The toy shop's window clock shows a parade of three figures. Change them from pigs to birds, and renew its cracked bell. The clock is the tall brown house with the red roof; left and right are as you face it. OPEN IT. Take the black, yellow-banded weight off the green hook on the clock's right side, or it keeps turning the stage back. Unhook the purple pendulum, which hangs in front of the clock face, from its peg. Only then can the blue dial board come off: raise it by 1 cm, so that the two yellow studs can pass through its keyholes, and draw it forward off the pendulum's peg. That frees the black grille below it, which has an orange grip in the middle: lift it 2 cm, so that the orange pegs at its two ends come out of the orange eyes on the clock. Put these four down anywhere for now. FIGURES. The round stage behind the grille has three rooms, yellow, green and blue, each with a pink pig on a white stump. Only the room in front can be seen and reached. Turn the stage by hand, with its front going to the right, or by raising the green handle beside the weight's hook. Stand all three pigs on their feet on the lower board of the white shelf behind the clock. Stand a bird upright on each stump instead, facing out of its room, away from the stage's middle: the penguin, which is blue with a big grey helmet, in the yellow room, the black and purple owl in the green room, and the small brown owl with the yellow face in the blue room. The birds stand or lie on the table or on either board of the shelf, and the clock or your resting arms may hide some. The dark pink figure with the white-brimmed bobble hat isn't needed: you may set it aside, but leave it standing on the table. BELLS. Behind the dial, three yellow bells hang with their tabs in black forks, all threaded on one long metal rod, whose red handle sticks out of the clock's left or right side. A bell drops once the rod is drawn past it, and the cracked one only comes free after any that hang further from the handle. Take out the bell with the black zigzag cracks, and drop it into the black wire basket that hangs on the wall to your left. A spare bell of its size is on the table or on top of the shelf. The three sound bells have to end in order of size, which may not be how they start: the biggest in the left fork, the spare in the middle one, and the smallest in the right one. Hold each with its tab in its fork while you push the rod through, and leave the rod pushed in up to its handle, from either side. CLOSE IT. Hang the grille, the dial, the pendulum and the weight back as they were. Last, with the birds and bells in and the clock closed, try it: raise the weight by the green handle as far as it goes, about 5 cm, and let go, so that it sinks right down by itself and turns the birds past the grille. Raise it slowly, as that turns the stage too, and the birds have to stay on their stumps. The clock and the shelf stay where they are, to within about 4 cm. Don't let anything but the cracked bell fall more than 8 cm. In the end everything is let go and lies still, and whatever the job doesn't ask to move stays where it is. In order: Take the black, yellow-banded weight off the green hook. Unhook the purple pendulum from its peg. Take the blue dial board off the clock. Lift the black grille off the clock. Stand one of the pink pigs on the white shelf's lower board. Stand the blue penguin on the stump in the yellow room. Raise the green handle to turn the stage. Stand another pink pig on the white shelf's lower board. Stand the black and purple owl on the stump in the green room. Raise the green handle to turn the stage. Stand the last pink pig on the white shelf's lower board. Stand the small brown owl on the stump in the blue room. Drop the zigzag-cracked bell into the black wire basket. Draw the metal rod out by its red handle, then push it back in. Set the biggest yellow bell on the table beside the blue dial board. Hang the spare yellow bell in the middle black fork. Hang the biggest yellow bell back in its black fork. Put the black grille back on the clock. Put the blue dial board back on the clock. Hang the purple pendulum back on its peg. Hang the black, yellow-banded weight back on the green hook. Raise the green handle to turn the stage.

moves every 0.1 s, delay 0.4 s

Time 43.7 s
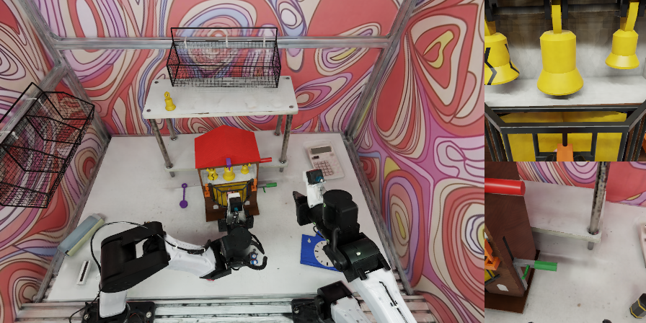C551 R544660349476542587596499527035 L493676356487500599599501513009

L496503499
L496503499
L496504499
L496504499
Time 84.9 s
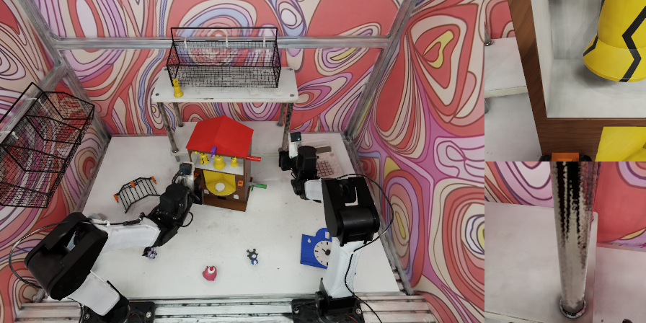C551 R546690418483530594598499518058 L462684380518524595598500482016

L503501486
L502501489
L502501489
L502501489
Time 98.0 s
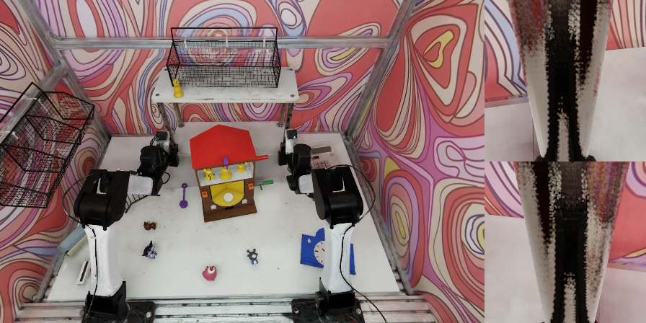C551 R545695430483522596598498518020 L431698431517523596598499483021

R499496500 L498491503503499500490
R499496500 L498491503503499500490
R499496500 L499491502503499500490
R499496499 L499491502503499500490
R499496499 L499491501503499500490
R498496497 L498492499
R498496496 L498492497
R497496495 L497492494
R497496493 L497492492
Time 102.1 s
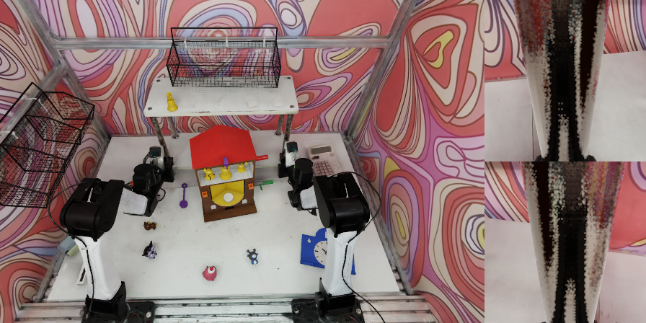C551 R543695416480519596598497521020 L428698412515520597599499485021

R500497498497504502490 L500493493499503501490
R500497498497504502490 L500493493499503501490
R501497499497504502490 L501493494500503501490
R503498500497504502490 L502494497500503501490
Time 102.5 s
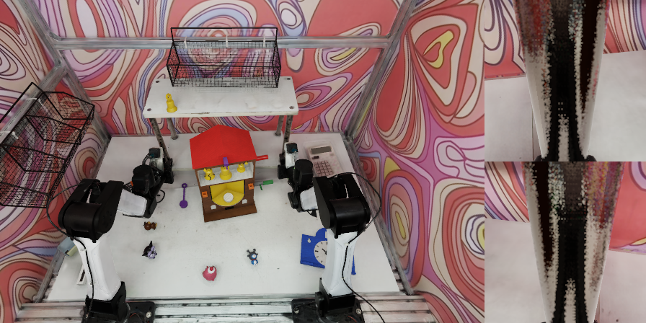C551 R543695415480519596598497521020 L428698411514520597599499486021

R505499501498504502490 L504495499501503501490
R506499502499504502490 L505496500501503501490
R506499502499504502490 L505496500502503501490
R506499502499504502490 L505496500502503501490
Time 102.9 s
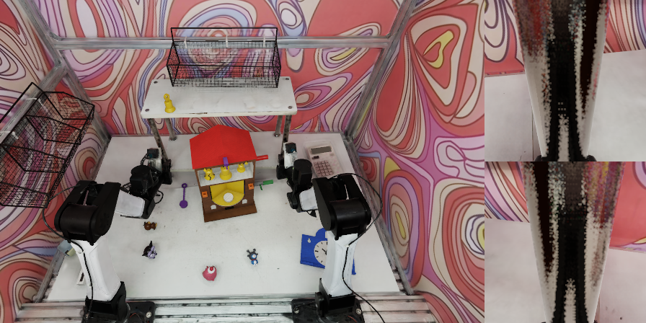C551 R541695414479520596598497522020 L427698410514522597599499486021

R506500502499503502490 L505496500502503501490
R506500503500503502490 L505496500502503501490
R504499502 L505496500502503501490
R504499502 L505496500
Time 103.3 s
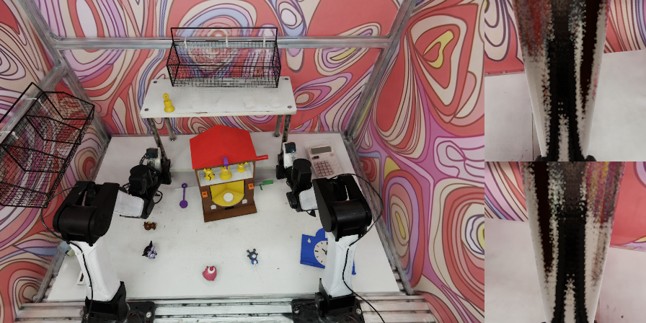C551 R541694414480521596598498521020 L426697409514522596599499486021

R502500501499501501490 L503498500501502500490
R501501499499500500490 L501501500501501500490
R501501499499500500537 L500503499500500500490
R501501499499500500537 L499505499
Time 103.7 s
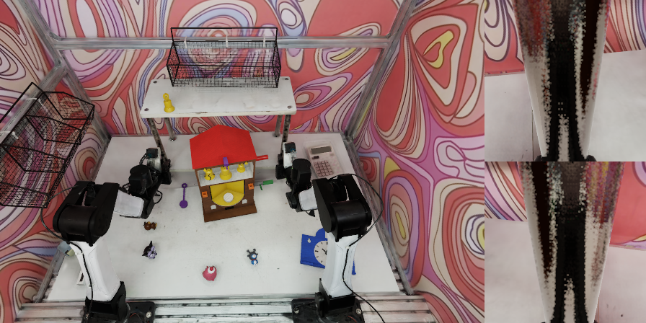C551 R541694414480521596598498521020 L426697409514522596599499486021

R498500499501497496524 L499504499
R491499499502492492500 L499503501
R490495487503489490500 L500502501500499500536
R491492476503488488500 L500502501500499500536
R492490465503488488500 L497511500496497498522
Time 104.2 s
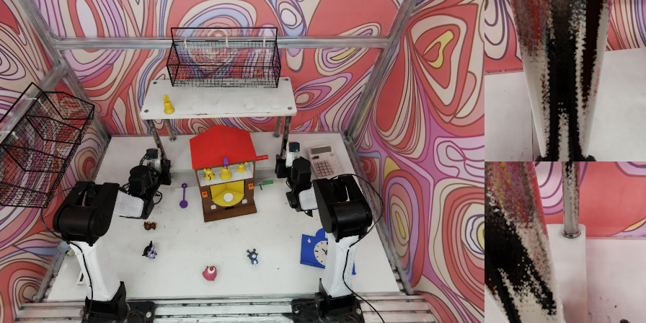C551 R544695414487523596599507512055 L426698409515523596599499485021

R493490462503489488500 L493544499485495497500
R491491455500488488500 L491561487478495497500
R490492449498488487500 L490558477477495497500
R487492440494488487500 L490549466478496498500
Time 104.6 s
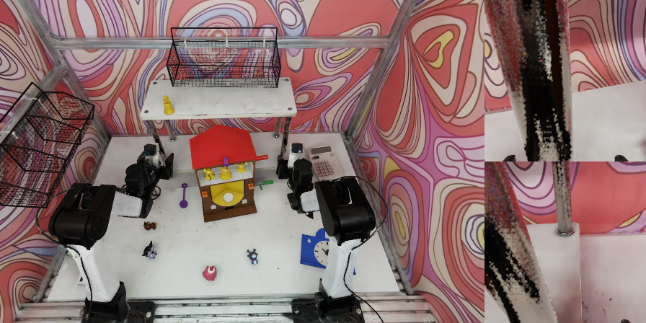C551 R546693410488523597599509510056 L428684410518506598598504482055

R485494435490488487500 L490533462482496498500
R480503438486487487500 L491515459484497498500
R477513442481486487500 L491511457484498499500
R475526448476485488500 L492510451480499500500
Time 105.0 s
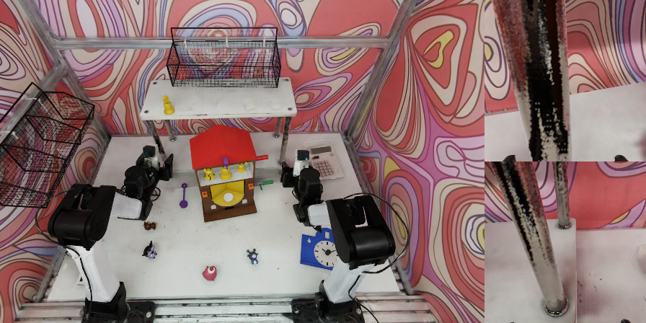C551 R548687396488523597599509510056 L427687407518508598598503482055

R474535449473485489500 L493512448477499501500
R470535450471483490500 L495516446474500501500
R467528452470482492500 L496523447472501502500
R462522451469481494500 L497534448469501502500
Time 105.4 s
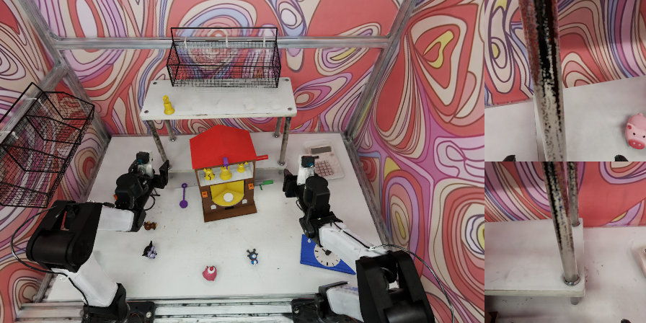C551 R545676379486527595599510512056 L426679395518508598598503482055

R459522448466481496500 L497541449467501503500
R455527440461480496500 L497543449466501503500
R454530434457479496500 L498540450466502503500
R454536430453480492500 L498533449467502503500
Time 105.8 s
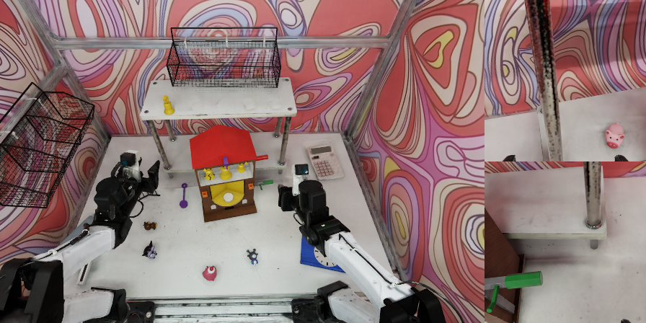C551 R538679366480549585598514515056 L426662380519505598598503480055

R455542426451481488500 L498525449469502503500
R461546427452484480500 L498526451470502503500
R469547430454486475500 L498531455470502503500
R478547436457489470500 L498541469471501503500
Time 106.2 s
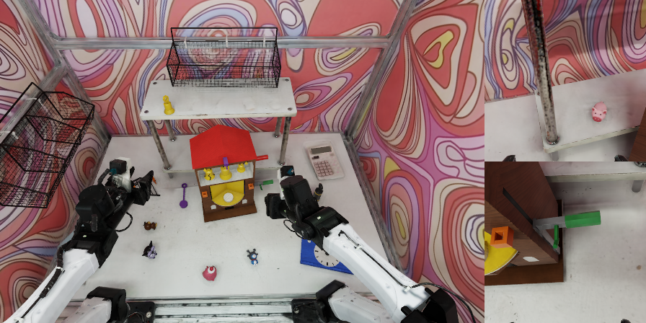C551 R526680353472571564596522518056 L425657366522515597597503478055

R486545440460490468500 L498547480473500502500
R495545451468490474500 L498548487476499502500
R503543461476490482500 L498542490480498501500
R508530470482490490500 L498536491482498501500
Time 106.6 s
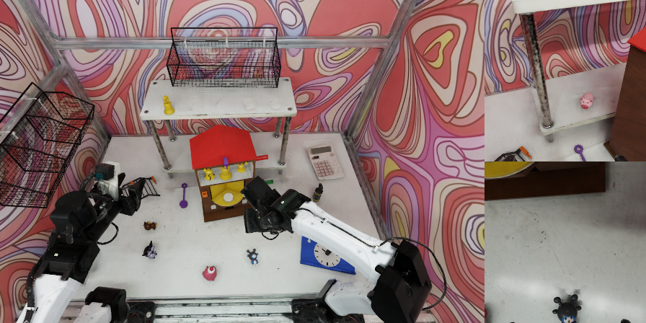C551 R511690336482595527598514516056 L426648353524520595597503475055

R506519476486489496500 L496534492484498501500
R505515479487488497500 L496531493485498501500
R504514479487487498500 L497527494487498501500
R503513480487487498500 L498522495489499501500
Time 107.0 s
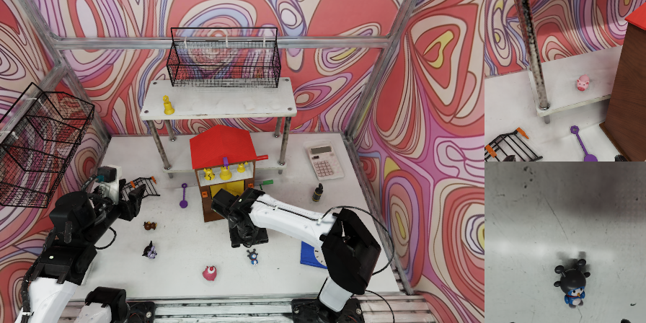C551 R507701328505600505599495513056 L426652351525528593596502474055

R503513480487487498500 L498517495492499500500
R503512482488487498500 L498510496495499500500
R502508485491488499500 L500505497
R500503490494490501500 L500502499
